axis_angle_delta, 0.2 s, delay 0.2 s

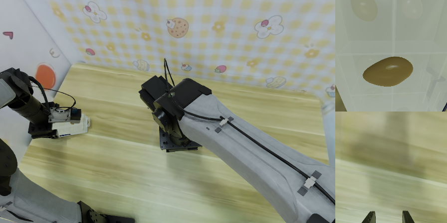R 238 18 102, -1 -1 -100, 17 -99 1, 30. L 275 457 24, -6 7 -100, -96 -29 4, 67. Camera 101 11 615, 41 10 -91, 11 -99 -6

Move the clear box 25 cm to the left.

right position: 0.0 0.0 0.0; rotation: -0.74 0.67 -0.06 0.1; gripper: 3.0
left position: 0.2 0.8 -0.6; rotation: 0.06 -1.00 -0.04 0.8; gripper: 6.0
